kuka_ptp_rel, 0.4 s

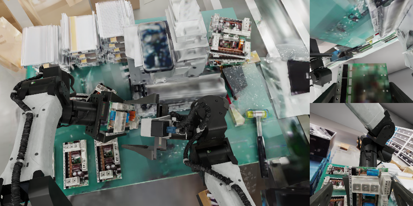R joints 2 64 31 29 -76 -26, 254 14 270, 22 97 -2, 90 -20 38, 94. L joints 3 101 80 -76 56 -53, 303 27 185, -4 -83 -55, 87 -30 39, 77. Camera 62 -15 802, 40 -7 -91, -16 -99 0

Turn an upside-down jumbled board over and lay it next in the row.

R: PTP_REL {A1 2.68, A2 1.20, A3 0.14, A4 1.41, A5 3.00, A6 0.16}
R: GRIP(94.0)
L: GRIP(56.4)
